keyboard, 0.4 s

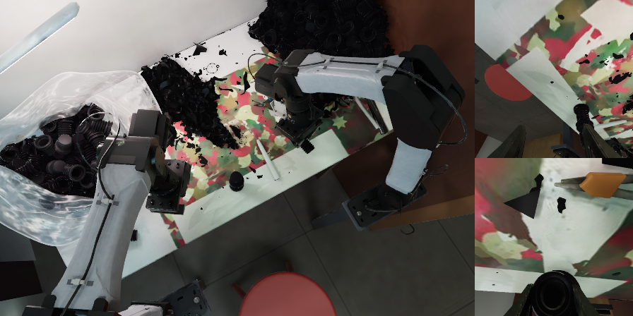R 169 773 286, 23 94 -26, 75 0 67, 38. L -121 681 122, 21 98 -7, 11 5 99, 58. Camera 798, 0 96 29, 100 0 0

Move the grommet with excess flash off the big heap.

R> x1 L> x1
